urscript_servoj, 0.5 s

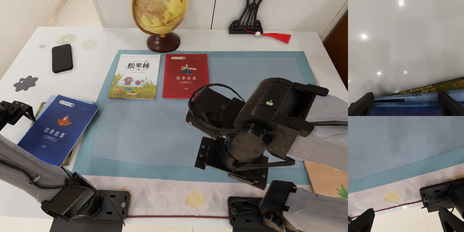R joints 56 61 49 -78 1 73, 78 -107 106, 0 0 -100, -28 -96 0, 92. L joints 55 109 73 -53 2 -19, 196 509 19, 1 -1 -100, 96 -28 1, 91. Camera -45 -5 545, 51 5 -86, 5 -100 -2
servoj([0.9712, 1.0612, 0.8602, -1.3566, 0.0107, 1.2696]) # right
rq_move(1) # right
servoj([0.9540, 1.9063, 1.2789, -0.9335, 0.0274, -0.3279]) # left
rq_move(1) # left

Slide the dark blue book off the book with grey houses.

rq_move(0) # right
servoj([0.9351, 1.8119, 1.1693, -0.9086, 0.0292, -0.3813]) # left
rq_move(0) # left
